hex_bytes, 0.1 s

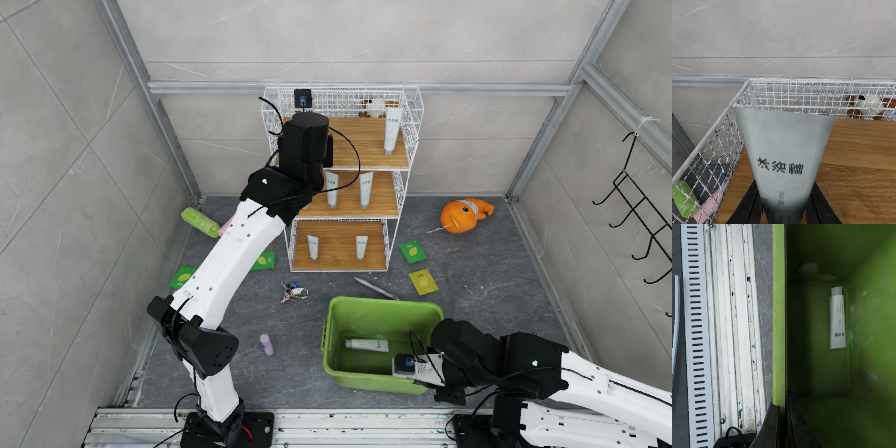R 165 723 198, -50 86 11, 9 -8 99, 3. L -65 410 593, -9 19 98, 100 3 8, 28. Camera 883, 0 76 65, 100 0 0

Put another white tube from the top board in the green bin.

800800800800800800FFF7A284377F77F7AE863FFF
